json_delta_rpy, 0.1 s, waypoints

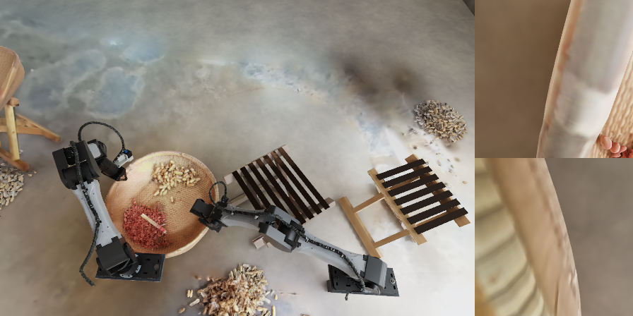R 221 162 91, 17 24 -96, -41 -87 -29, 11. L 401 588 116, 6 -18 -98, -42 -89 14, 17. Camera -98 31 1202, 51 2 -86, 5 -100 1

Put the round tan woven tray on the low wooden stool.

{"right": {"position": {"x": 1.2, "y": 6.5, "z": 80.5}, "rotation": {"roll": -0.4, "pitch": 0.3, "yaw": 2.8}, "grip": 0.00}, "left": {"position": {"x": 12.7, "y": 5.7, "z": 64.9}, "rotation": {"roll": 0.8, "pitch": 0.0, "yaw": -0.8}, "grip": 0.00}}
